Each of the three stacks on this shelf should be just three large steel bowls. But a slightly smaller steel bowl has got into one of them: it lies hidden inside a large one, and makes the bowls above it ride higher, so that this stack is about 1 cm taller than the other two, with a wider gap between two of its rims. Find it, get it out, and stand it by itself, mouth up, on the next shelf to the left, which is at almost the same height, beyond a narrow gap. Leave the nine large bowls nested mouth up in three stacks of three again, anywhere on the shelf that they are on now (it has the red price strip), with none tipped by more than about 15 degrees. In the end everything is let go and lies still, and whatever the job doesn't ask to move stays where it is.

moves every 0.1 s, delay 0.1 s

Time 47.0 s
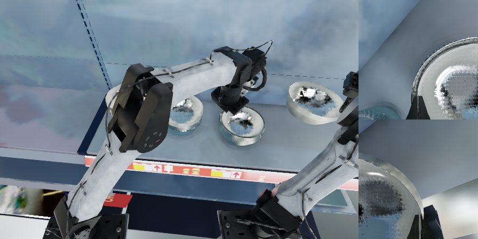C551 R617592335499600507584504446004 L545619358519593532565513425002

L502497500
L502497500
L502498500
L502498500
L502498500
L502497500
L502498500
L502498500
L501498500
L501498501
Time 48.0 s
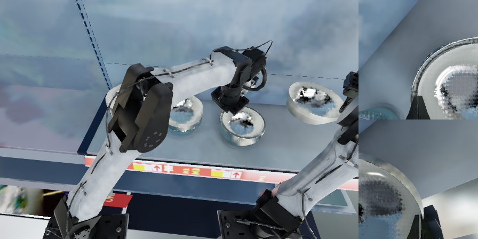C551 R617592335499600507584504446004 L546619358520593531565511425002

L500498501
L500498500
L500498501
L500498501501500500514
L500498501501500500507
L499497501
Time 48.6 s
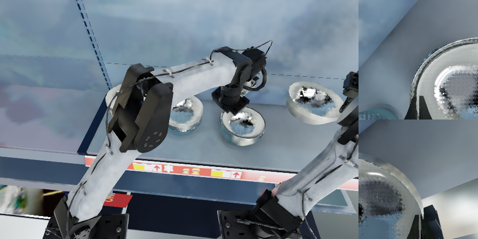C551 R617592335499600507584504446004 L546619357522593530564510424008

L498497503
L498497502
L498497502
L498498502
L499500501
L499502501
L499505501
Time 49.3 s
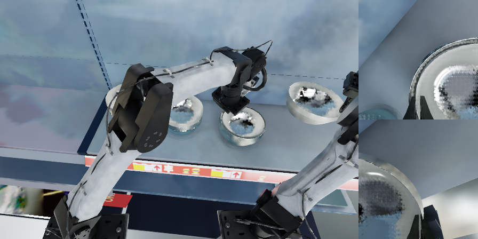C551 R617592335499600507584504446004 L546619357522593531564510424007

L498508500
L496508499
L496507497
L496507497
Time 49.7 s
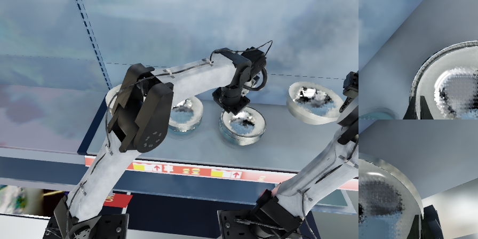C551 R617592335499600507584504446004 L547619358523592533565511425007

L496507496
L496506496
L496507496
L496506497
L496506497
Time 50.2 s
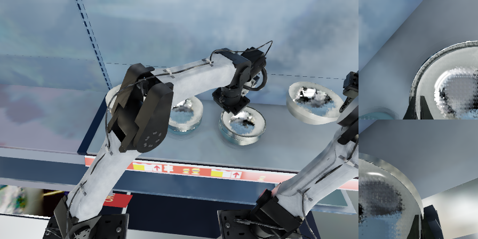C551 R617592335499600507584504446004 L547619359523592533565511425007

L496506496
L496506496
L496506497
L496506497
L496506497
